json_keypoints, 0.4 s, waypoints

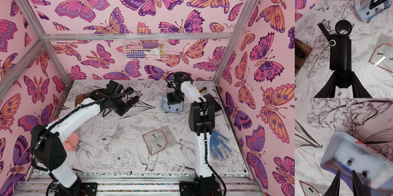R 495 -203 57, 13 25 -96, 28 -94 -21, 22. L 376 75 176, 42 -31 -85, -67 -74 -5, 30. Camera -116 -51 884, 62 0 -78, 0 -100 -1
{"right": {"points": [478.8, -233.1, 172.3, 488.6, -183.0, 61.7, 500.5, -222.3, 53.0]}, "left": {"points": [326.5, 111.9, 279.0, 359.8, 56.0, 175.1, 393.0, 93.3, 177.7]}}

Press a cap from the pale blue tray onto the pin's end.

{"right": {"points": [484.1, -233.6, 148.6, 489.5, -184.8, 37.2, 500.6, -224.3, 28.3]}, "left": {"points": [326.5, 112.0, 278.9, 369.6, 67.3, 175.8, 382.9, 82.2, 176.8]}}
